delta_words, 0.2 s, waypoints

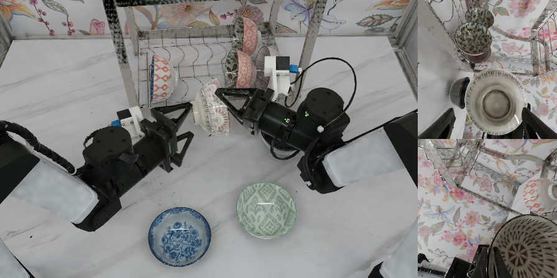R 24 500 459, -87 -9 49, 12 92 37, 8. L -43 562 441, 65 8 75, 0 -99 11, 78. Camera 708, 0 81 58, 100 0 0

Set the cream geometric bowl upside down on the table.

R right 0 tipaway 0 close 8 L right 9 up 12 away 8 tipaway 2 tipright 2 open 1
